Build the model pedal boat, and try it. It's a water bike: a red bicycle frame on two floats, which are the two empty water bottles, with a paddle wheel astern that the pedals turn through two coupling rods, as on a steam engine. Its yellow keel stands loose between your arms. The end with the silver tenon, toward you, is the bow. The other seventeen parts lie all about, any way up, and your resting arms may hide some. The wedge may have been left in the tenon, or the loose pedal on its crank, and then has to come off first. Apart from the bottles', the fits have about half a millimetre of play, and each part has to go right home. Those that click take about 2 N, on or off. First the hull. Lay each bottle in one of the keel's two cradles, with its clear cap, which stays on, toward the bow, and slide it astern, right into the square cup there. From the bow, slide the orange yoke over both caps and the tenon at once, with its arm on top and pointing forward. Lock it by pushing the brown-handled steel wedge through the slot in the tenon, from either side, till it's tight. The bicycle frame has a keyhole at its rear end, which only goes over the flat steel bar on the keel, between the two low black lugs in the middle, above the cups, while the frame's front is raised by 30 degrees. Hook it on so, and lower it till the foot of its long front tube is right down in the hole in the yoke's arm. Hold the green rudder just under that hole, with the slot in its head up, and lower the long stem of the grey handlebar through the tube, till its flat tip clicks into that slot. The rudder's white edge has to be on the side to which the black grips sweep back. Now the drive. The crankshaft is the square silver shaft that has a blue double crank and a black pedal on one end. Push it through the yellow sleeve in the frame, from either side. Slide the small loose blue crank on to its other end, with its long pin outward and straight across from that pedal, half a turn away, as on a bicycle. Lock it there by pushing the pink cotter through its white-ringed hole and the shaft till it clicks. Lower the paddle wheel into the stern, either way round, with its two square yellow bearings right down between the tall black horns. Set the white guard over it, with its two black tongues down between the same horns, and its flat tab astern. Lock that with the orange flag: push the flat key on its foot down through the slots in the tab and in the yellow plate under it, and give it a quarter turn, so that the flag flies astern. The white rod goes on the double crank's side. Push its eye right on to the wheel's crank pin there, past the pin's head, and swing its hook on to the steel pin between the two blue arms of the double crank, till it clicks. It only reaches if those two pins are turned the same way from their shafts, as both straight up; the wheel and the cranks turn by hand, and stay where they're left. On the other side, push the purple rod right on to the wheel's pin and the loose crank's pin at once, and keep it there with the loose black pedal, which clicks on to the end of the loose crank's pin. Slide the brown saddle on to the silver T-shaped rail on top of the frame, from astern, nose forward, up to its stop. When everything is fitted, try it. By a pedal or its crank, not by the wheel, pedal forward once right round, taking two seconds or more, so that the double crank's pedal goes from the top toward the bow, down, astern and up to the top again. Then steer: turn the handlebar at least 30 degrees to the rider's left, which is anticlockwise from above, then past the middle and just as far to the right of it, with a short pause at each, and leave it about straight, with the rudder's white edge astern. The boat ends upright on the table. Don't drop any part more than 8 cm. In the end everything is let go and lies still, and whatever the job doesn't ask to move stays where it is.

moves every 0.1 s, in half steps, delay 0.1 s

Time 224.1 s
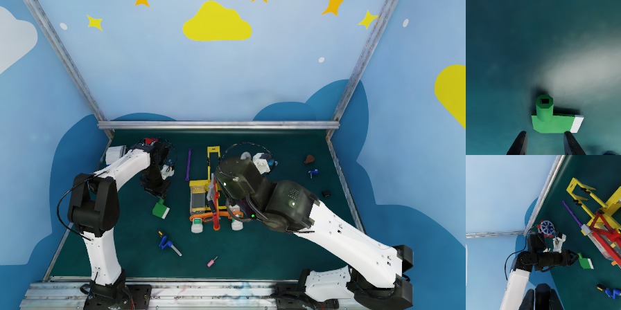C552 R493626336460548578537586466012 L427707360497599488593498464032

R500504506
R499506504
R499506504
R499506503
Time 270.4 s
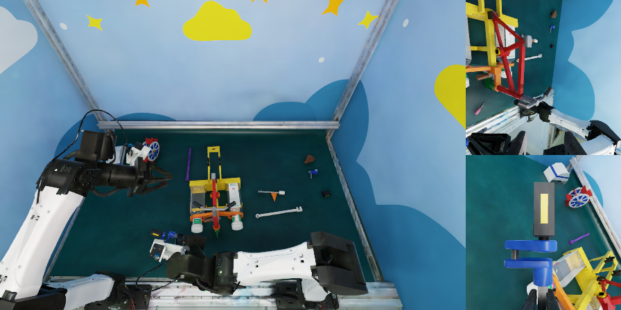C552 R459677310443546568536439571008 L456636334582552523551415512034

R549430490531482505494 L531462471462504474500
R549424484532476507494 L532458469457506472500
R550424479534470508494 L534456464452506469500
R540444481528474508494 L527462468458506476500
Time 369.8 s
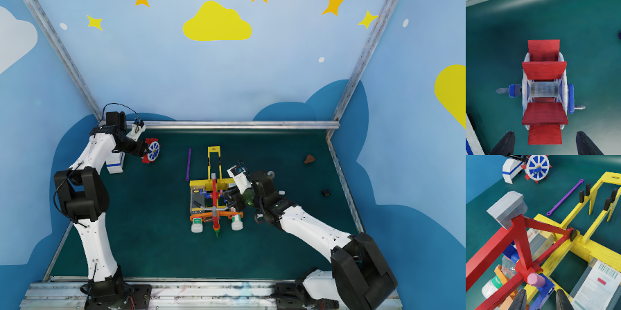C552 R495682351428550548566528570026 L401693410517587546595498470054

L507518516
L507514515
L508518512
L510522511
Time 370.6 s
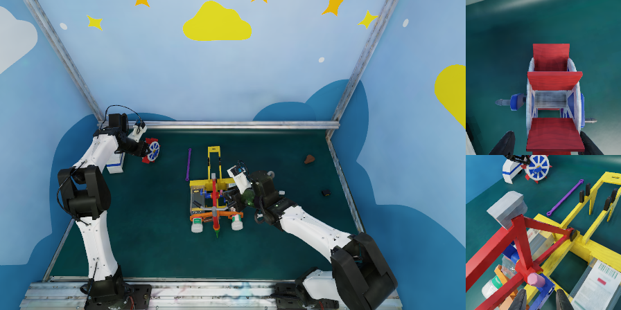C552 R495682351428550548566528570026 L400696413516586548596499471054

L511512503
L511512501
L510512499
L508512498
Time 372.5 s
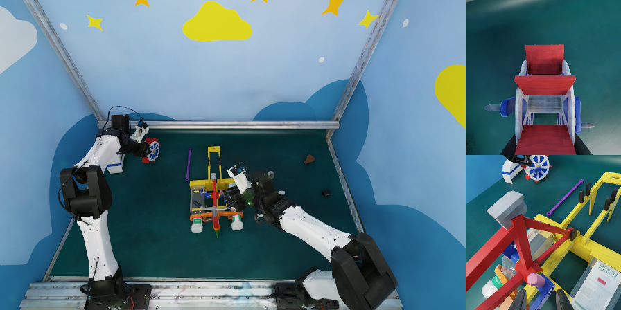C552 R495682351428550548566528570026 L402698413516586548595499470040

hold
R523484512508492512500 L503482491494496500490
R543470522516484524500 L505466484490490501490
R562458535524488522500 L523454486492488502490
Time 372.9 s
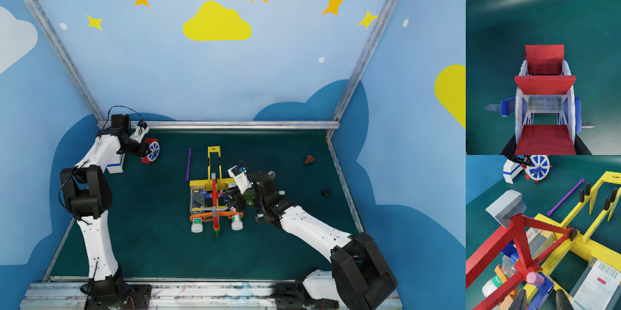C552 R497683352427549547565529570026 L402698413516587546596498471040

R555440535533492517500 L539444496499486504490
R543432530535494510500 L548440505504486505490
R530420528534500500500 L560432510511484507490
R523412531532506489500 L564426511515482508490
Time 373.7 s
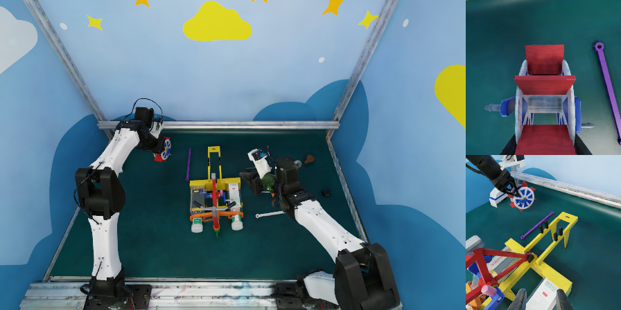C552 R511668365430537561570514570026 L421690410505591542598503480040

R501406510525508492500 L546414506524482503490
R500430506518504496500 L547410503526482502490
R500454500513502500500 L551402500530482501490
R497462497509500501500 L562394497532480502490
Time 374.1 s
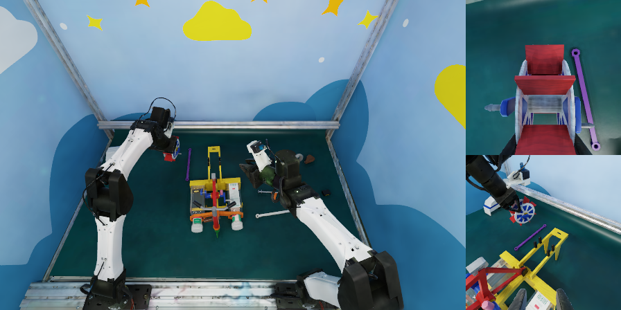C552 R511658366433534566572505569026 L432688409500590544599507485040

R495460497511498503500 L546398500532484500490
R495460497511498503500 L551394496533484498490
R495458497511498503500 L551394494534482495490
R493458498511498503500 L556390492537480496490
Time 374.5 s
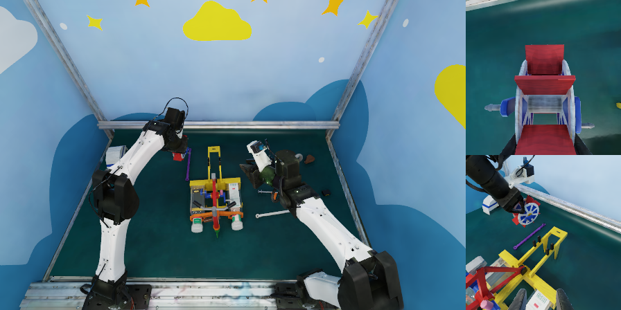C552 R511659367434535567572505569026 L444684406497587548599510489040

R493458498511498503500 L539396498534482495490
R495462497509498503500 L549394495535484493490
R497470499507498502500 L552392492539482491490
R499484498 L560384489543480490490
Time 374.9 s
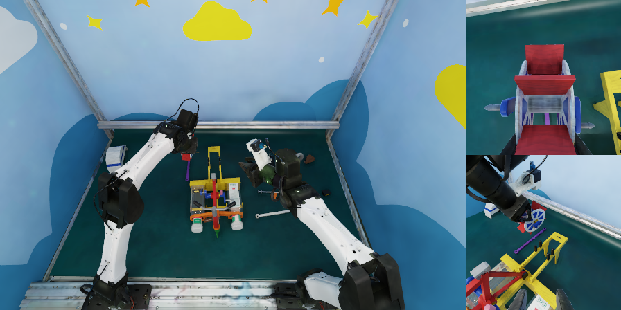C552 R510655366433532567572504570026 L454681404494584553599511495040

L546388493541482489490
R499504498 L551392490542484486490
R499504498 L550396486541482484490
L557396481543482482490
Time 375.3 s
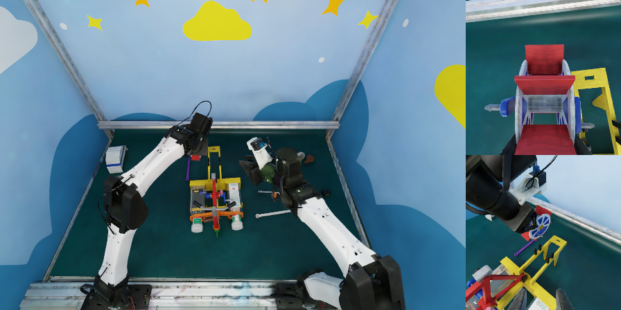C552 R510653366433531568572503570026 L465676399493579560600510499040

L541406484539484483490
L545424477535486484490
L536434476533488485490
L534438476533488485490
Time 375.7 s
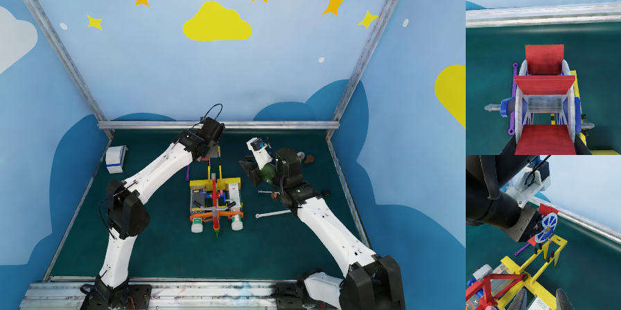C552 R510653366433531567571503570026 L474672395493574567600506503040

L533436479531490486490
L526436483526494483490
L523446480520498485490
L516456478515500487490
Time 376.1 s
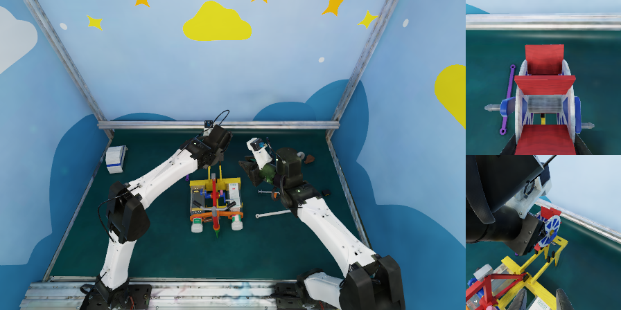C552 R510653366433531567571503570026 L479671393491568573600504508040

L513464477513500489490
L517468475510502491490
L519470473508502491490
L520474470506504492490
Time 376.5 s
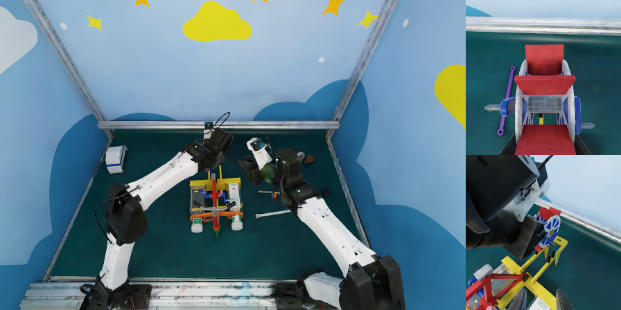C552 R510653366433531567571503570026 L479671392491565575599503509040

L519480469506504492490
L512484473504504492490
L505480484506502492490
L501462496509500489490
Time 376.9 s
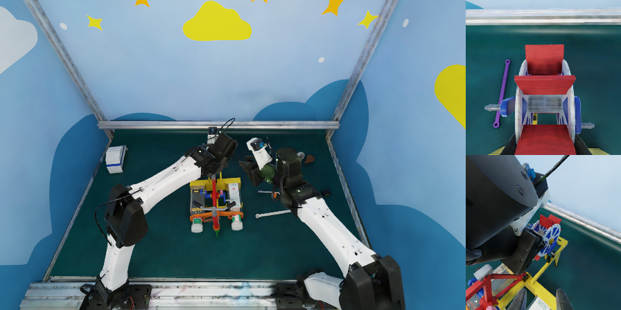C552 R510653366433531567571503570026 L482674388492567574600505507040

L497456499511498488490
L499456498511498488490
L499456498511498488490
L497456499511498490490
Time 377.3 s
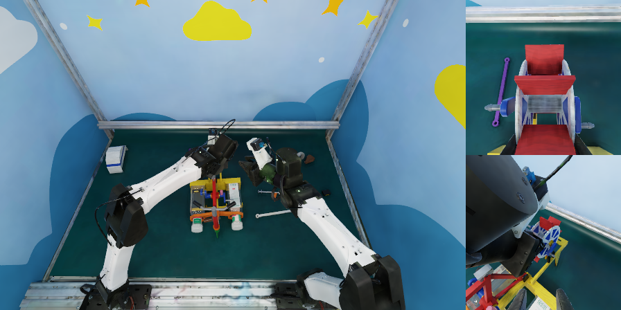C552 R510653366433531567571503570026 L482675387492567574600504507040

L500456500511500490490
L501464502510500492490
L503478503506500494490
L503496503
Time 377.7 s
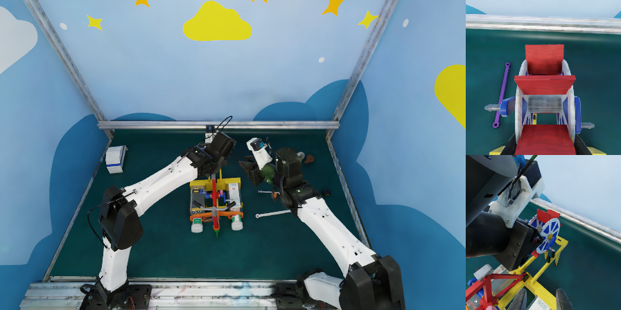C552 R510653366433531567571503570026 L482669387495564576600500507040

L501508502
L501510502
L501508502
L501506502
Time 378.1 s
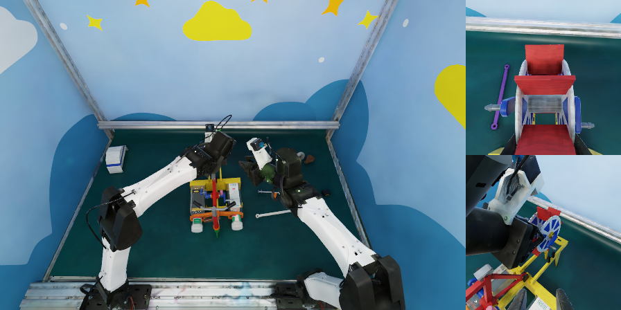C552 R510653366433531567571503570026 L482669387495564577600498508040

L501506502
L501506502
L501506502
L501506502
L501506502
R498516526503498497500 L499518498492502501490
R497532549504498492500 L498528494485502501490
R496552566501498489500 L499532498485502501490
R500560570498498488500 L501532502488500502490
R500550559501498489500 L500522506492500501490
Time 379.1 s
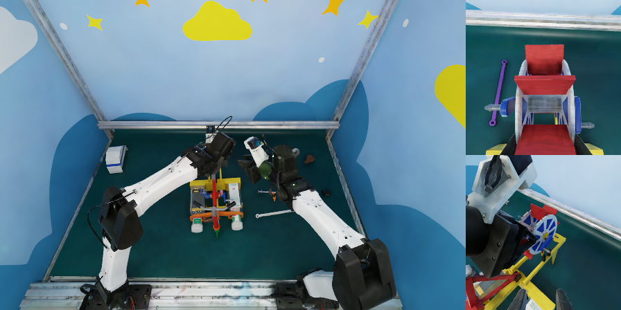C552 R510660373434536566571502571026 L483671386496567574600499506040

R502548556501498491500 L498510507
R503552554501498491500 L496500506
R507554553499500492500 L497498505
R508562552499500492500 L497498505
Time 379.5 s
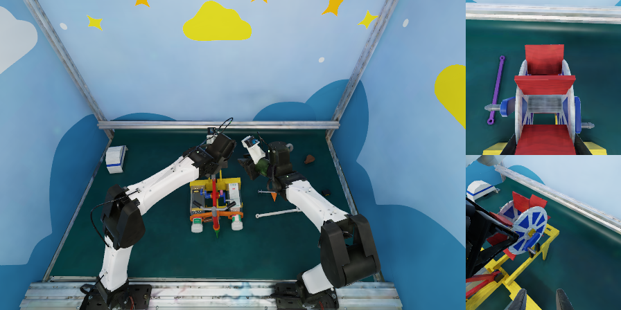C552 R510670381436542564571500571026 L483674386496568573600499506040

R510566549499498492500 L497496505
R509564547499498492500 L497498503
R510568545498498492500
R509568541498498492500 L497504499
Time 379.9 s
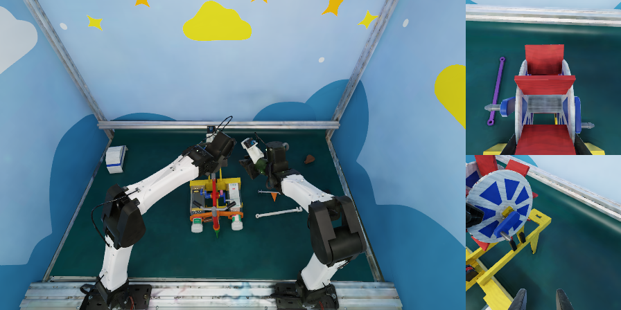C552 R512682388438547563571499570026 L483673387496568573600499506040

R510564537498498492500 L500504500
R506548525
R506540519497498497500
R507536516
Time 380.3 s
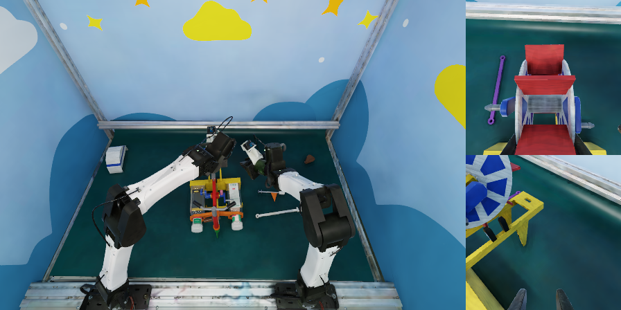C552 R513691393440551561571499570026 L483673387496569572600499506040

R507538516497500499500
R508540510495500497500
R505534509
R505528509
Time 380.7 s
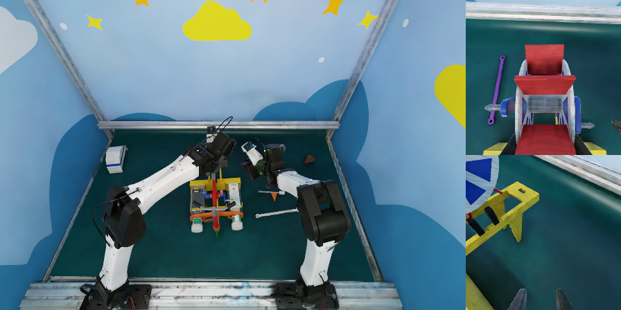C552 R514696395441553561571499570026 L483673387496569572600499506040

R507528508497500499500
R506528506
R506528506496500499500
R504524507
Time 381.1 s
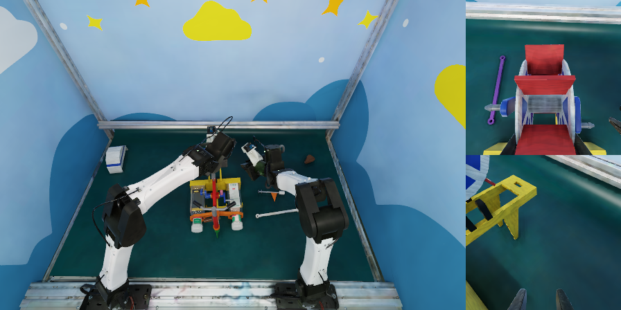C552 R514699396441554560571499570026 L483673387496569572600499506040

R504520505
R503516501
R503514501
R503514501
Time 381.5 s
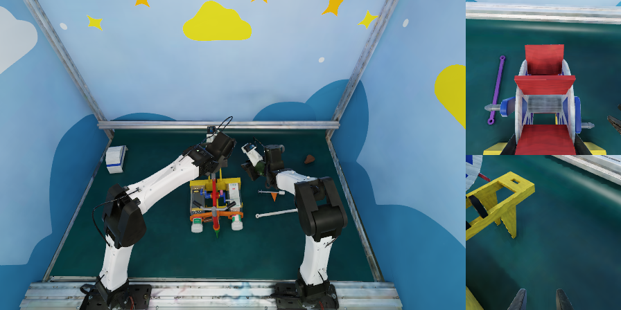C552 R515700396441554560571499570026 L483673387496569572600499506040

R503514501
R502512499
R502508499
hold
hold
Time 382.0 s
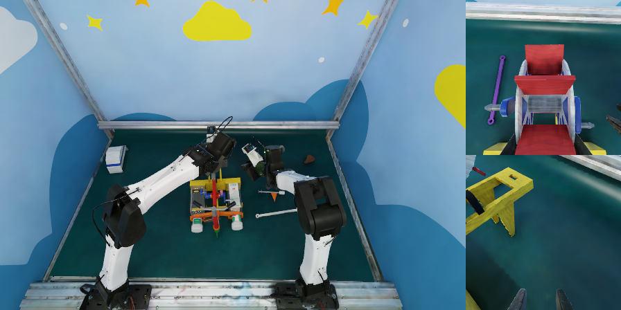C552 R515701397441555560571500570026 L483673387496569572600499506040

hold
hold
R491494490494492513500 L497504499496500501490
R480486483490484526500 L494508496492500501490
R479482482488480533500 L494516494485500501490
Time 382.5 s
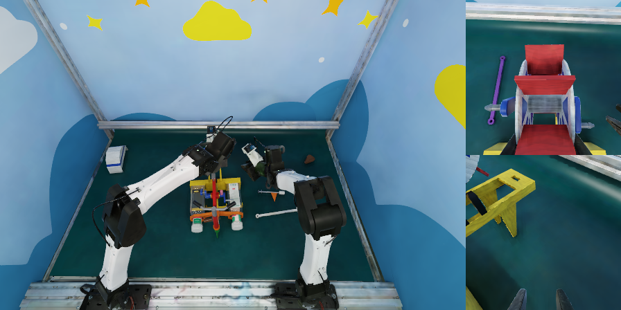C552 R514701396439554558570502572026 L483673387496569572600499506040

R480480483488478535500 L495526491482500502490
R480478485490480535500 L497538490475502502490
R481476487490480533500 L498544488472502503490
R484480489493484523500 L498538488476502504490
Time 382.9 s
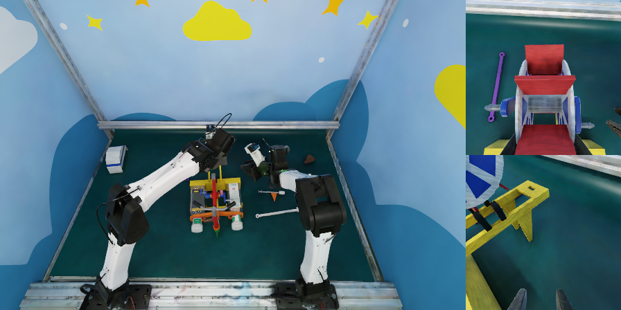C552 R513700394426546550562516577026 L482674388497573568600498507040

R487484492494486521500 L496536489478502503490
R491488490494488519500 L496534487478502503490
R493492492493490517500 L496530489480502502490
R496494495493494511500 L498528494481500500490
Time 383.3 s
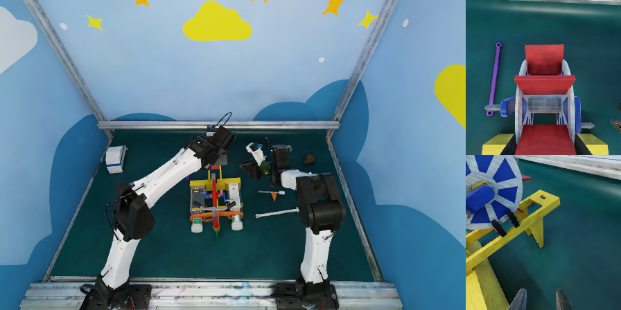C552 R512698394419539544555523580026 L482677388497578562600499507040

R494494496496496508500 L499526498481500500490
R495494497497496505500 L500524500484500501490
R495496497 L500522494485502501490
R497500497 L500522487488502502490
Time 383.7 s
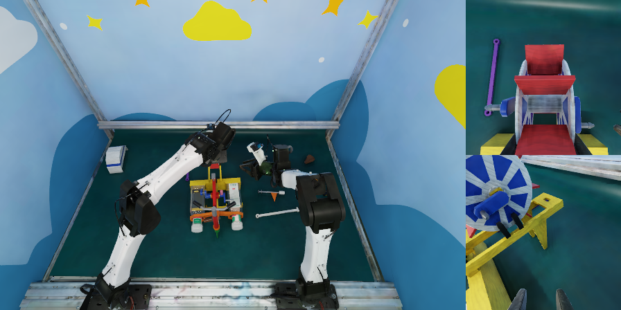C552 R511697393417537542552525581026 L482678390497582558600498508040

L501518485490502501490
L501516489492502502490
L501514489494502502490
L501516491494502502490
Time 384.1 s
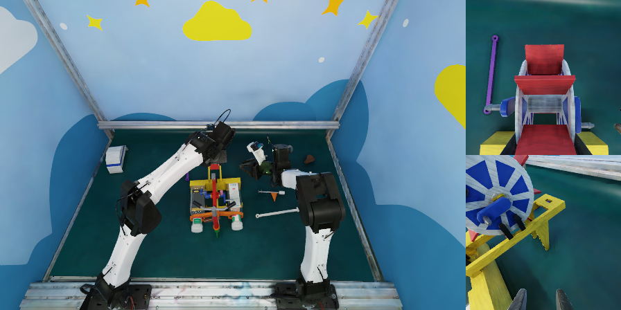C552 R511697393416536541551526582026 L482678389497583556600498508040

L501514491494502502490
L499514492
L500512494
L499510496
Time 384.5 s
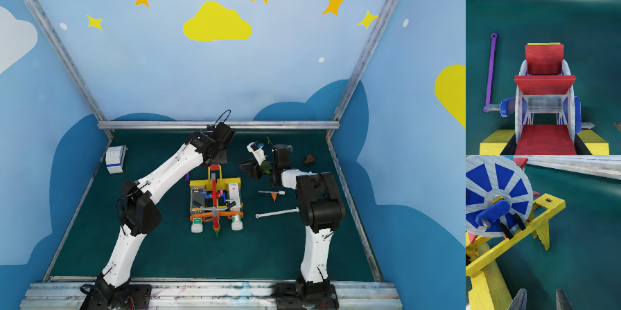C552 R511697393416536541551527581026 L482679389498583555600498507040

L499510496
L497508499
L499504498
L501500502
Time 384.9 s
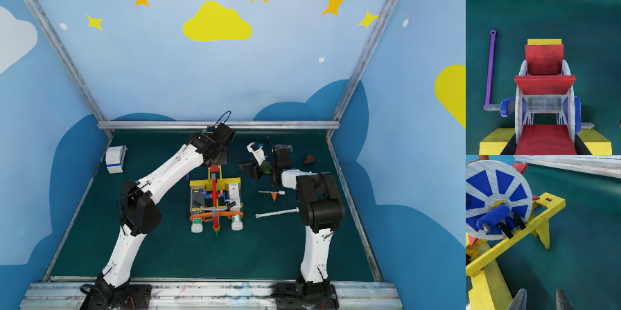C552 R511697393416537541551527581026 L482680388497584554600499507040

L500498500
hold
L499502503
L499504503
L501506502
L501504502
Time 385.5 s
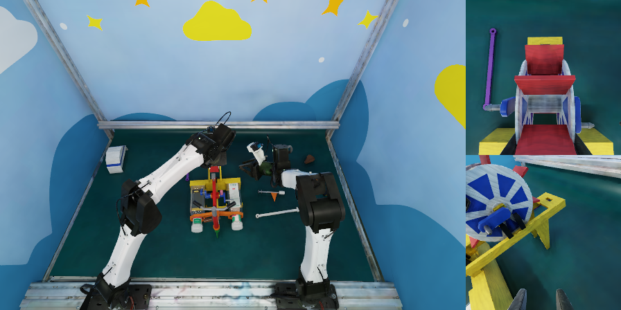C552 R511697393416537541551527581026 L482681388497585553600499507040

hold
L501494504
L501492502
L501490502
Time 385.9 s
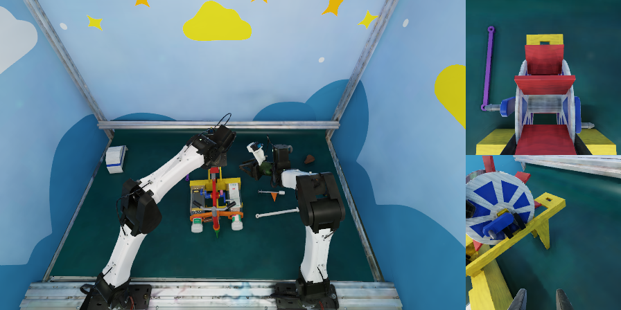C552 R511697393416537541551527581026 L482683388497585553600499507040

L499490503
L499492503
L499492503
L501492502
L501492502
L498490501
L499490503
L498492501
L498492501
L498496501
L498498501
hold
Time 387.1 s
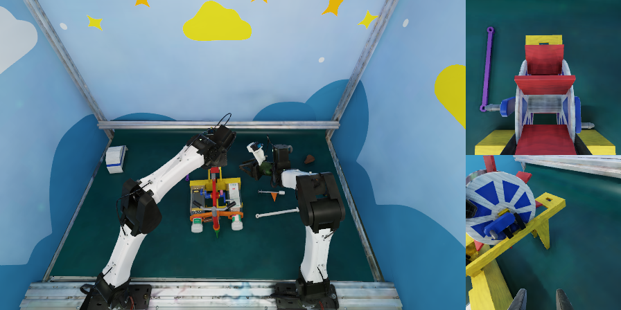C552 R511697393416537541551527581026 L482683389497585553600499507040

L498494501
L498492501
L497492499
L499492498
L497492499
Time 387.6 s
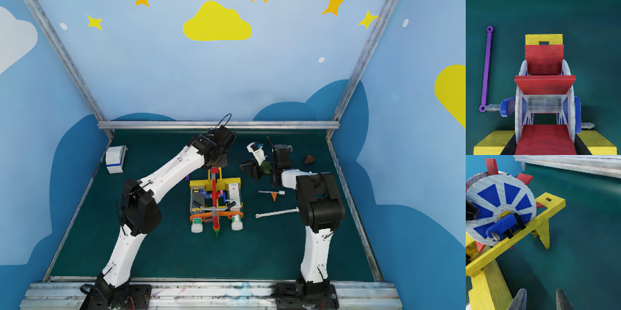C552 R511697393416537541551527581026 L482684389497585553600499507040

L498492501
L498494501
hold
hold
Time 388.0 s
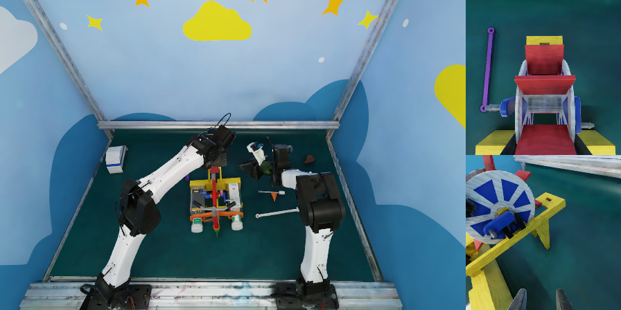C552 R511697393416537541551527581026 L482683388497584554600499507040

hold
L500504500
L500508500
L500508500
L500506500
hold
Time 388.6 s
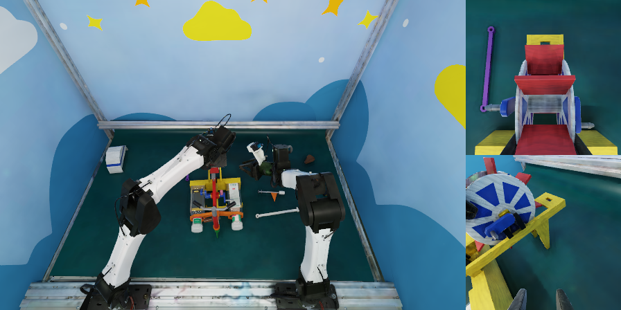C552 R511697393416537541551527581026 L482684388497584554600499507040

hold
hold
L502502499
L502504499
L502506499
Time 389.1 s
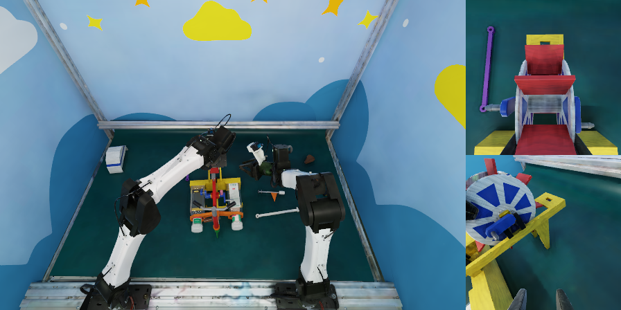C552 R511697393416537541551527581026 L482684388497584554600499507040

L500506500
L500506500
L500506500
L500504500
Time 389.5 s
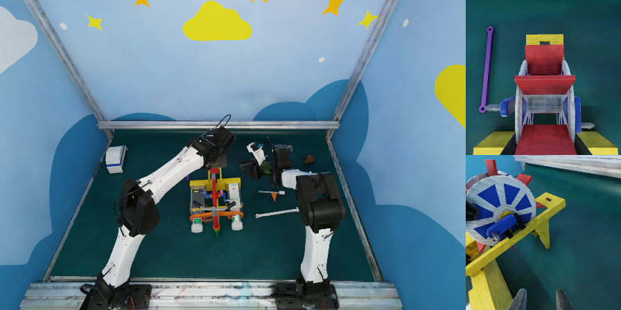C552 R511697393416537541551527581026 L482684388497584554600499507040

L500504500
L500504500
L500504500
L500504500
L498504501
L498504501
L500504500
L500504500
L500504500
L500504500
L500506500
L500508500
L500510500
L500508500
L500504500
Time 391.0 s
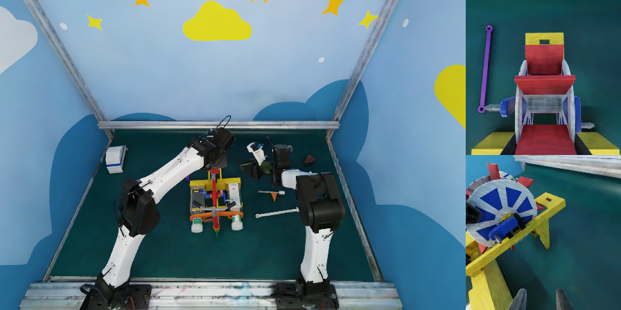C552 R511697393416537541551527581026 L482685388497584554600499507040

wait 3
L503502503
L506506506501500497490
L504512507
L504518505499502498490
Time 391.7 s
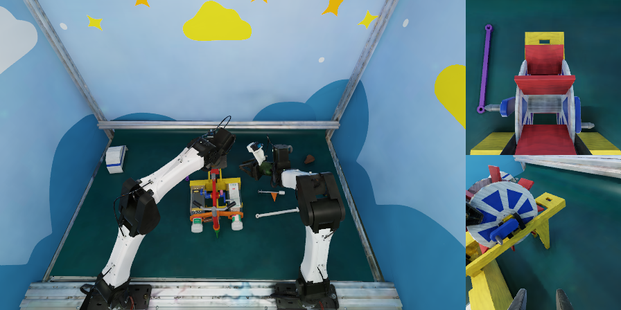C552 R511697393416537541551527581026 L482686389497584554600499507040

L505518503
L505512503
L503512501499500498490
L502510499
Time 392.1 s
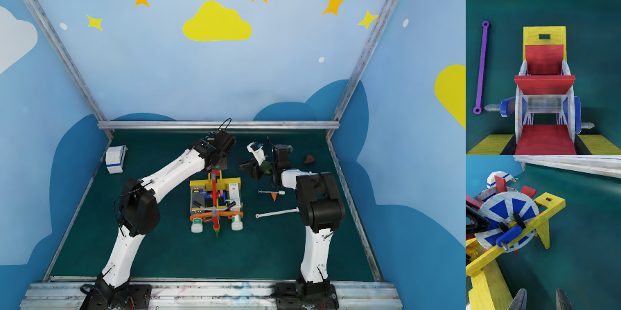C552 R511697393416537541551527581026 L482689389497584553600499507040

L502504499
L502504499
L502504499
L502504499
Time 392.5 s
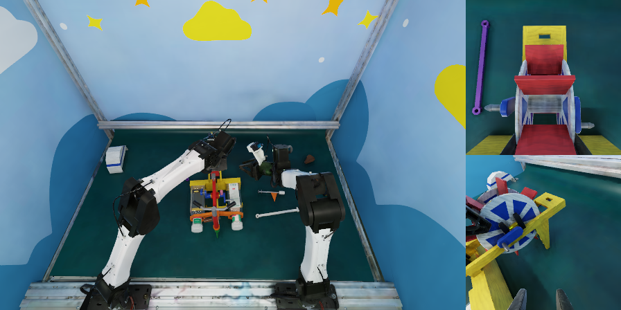C552 R511697393416537541551527581026 L482689389497584554600499507040

L502504499
L502504499
L502504499
L502504499
L502504499
L502504499
L502504499
hold
L502504499
L502502499
hold
L501502497500500500517
L501502497498500501517
L499500492499500503512
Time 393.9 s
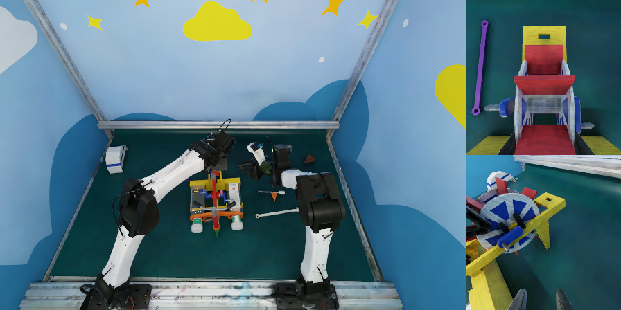C552 R511697393416537541552527581026 L482690389497584554600499507049

L496494487497498503500
L494486483
L491478480
L490470476497498505500
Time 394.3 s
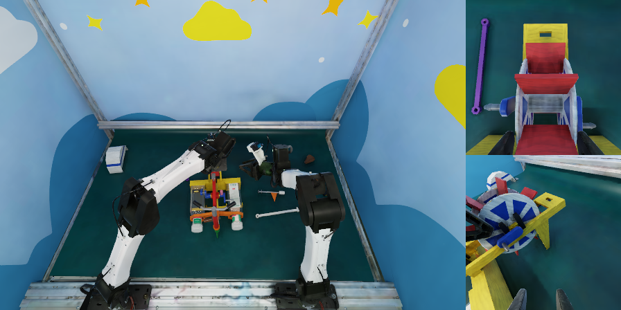C552 R511697393416537541552527581026 L482690388497585553600499508055

L491460471497498505500
L493438465499502504500
L495416459501504502500
L485398486501508497500
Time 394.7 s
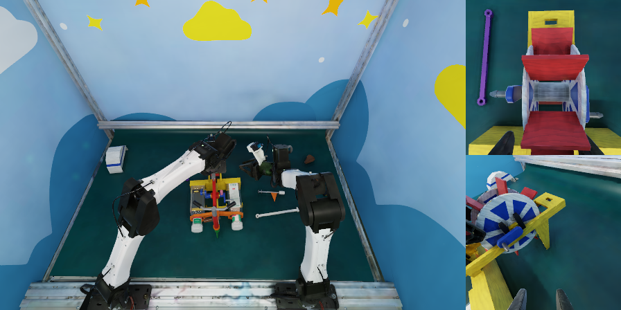C552 R511697393416537541552527581026 L481689385495586550600502508055

L473392515503510495500
L457408537504508492500
L438436548503506495500
L434464549500506500500
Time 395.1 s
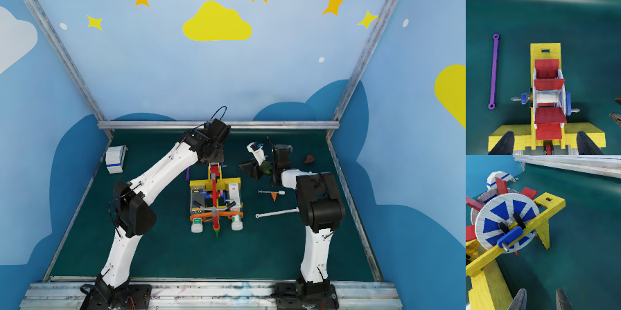C552 R511697393416537541552527581026 L479674389501584555600495505055

L438474550502508499508
L446478553505508496508
L446494555505508496500
L462496544505508496500
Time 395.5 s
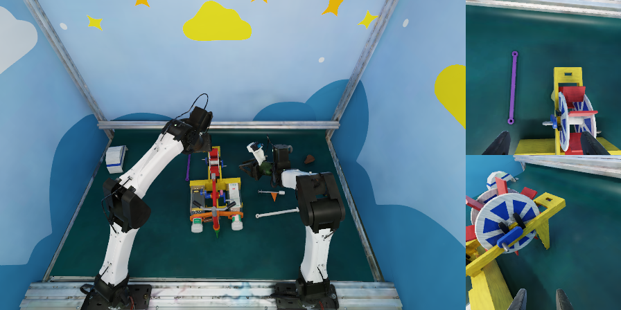C552 R511697393416537541552527581026 L467670397502583556600493506063

L459502543506508498500
L454510540506508498500
L441510544506508498500
L455496536508508498500
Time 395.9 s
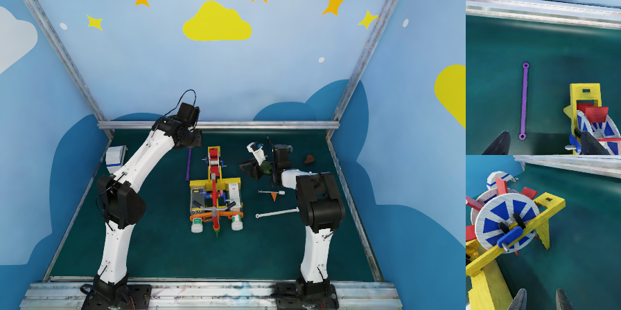C552 R511697393416537541552527581026 L458673404503583556599492506063

L449482538512506498508
L448482534514506498508
L438486535512506498500
L454478528512508498500
